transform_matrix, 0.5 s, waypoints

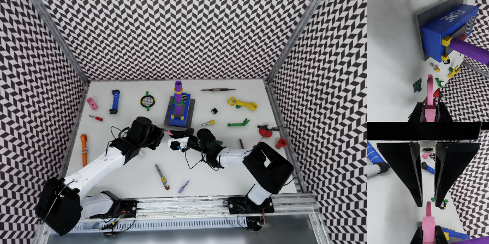R 299 41 143, 50 84 -22, 65 -20 73, 13. L 303 88 152, 56 -50 -66, 66 -20 72, 19. Camera -92 19 943, 49 -3 -87, -3 -100 2
right matrix: -0.569 0.651 0.503 0.299 0.511 -0.200 0.836 0.041 0.644 0.733 -0.219 0.143; gripper: 0.013
left matrix: 0.495 0.662 0.563 0.303 0.841 -0.201 -0.502 0.088 -0.219 0.722 -0.656 0.152; gripper: 0.019

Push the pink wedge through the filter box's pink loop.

right matrix: -0.567 0.652 0.503 0.299 0.510 -0.201 0.836 0.041 0.646 0.731 -0.219 0.143; gripper: 0.000
left matrix: 0.498 0.657 0.566 0.302 0.839 -0.200 -0.506 0.090 -0.219 0.727 -0.651 0.154
